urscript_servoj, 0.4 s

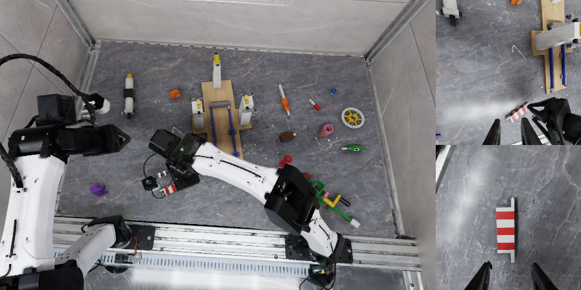R joints 64 129 109 -60 -12 -55, 180 139 60, -12 23 -96, 87 49 1, 45. L joints 12 66 63 -67 25 -2, 251 286 197, 39 -35 -85, 8 -91 41, 22. Camera 23 20 829, 34 1 -94, 6 -100 1
servoj([1.1165, 2.2589, 1.8963, -1.0467, -0.2065, -0.9589]) # right
rq_move(132) # right
servoj([0.2071, 1.1524, 1.0932, -1.1728, 0.4292, -0.0265]) # left
rq_move(196) # left

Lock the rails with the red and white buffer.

servoj([1.1233, 2.2564, 1.8453, -0.9960, -0.2260, -0.9485]) # right
rq_move(130) # right
rq_move(200) # left
